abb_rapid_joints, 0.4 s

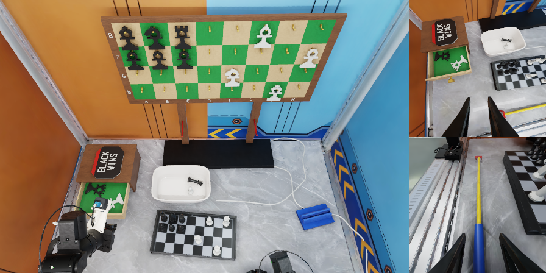R joints 17 60 12 -17 -50 -60, 123 -130 42, 3 81 -59, 100 -2 1, 55. L joints 4 57 66 -59 10 12, 267 293 249, 62 -13 -78, -20 -98 0, 30. Camera 4 -18 1129, 57 1 -82, 1 -100 -1
T_ROB_R: MoveAbsJ [16.7,59.9,11.5,-16.7,-49.9,-59.9], vmax, fine, tool0;
T_ROB_R: g_MoveTo 54.6;
T_ROB_L: MoveAbsJ [3.7,57.5,65.7,-58.7,10.0,12.1], vmax, fine, tool0;
T_ROB_L: g_MoveTo 29.9;

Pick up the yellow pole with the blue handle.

T_ROB_R: MoveAbsJ [18.6,67.3,7.4,-3.2,-51.8,-56.9], vmax, fine, tool0;
T_ROB_R: g_MoveTo 54.9;
T_ROB_L: g_MoveTo 30.0;
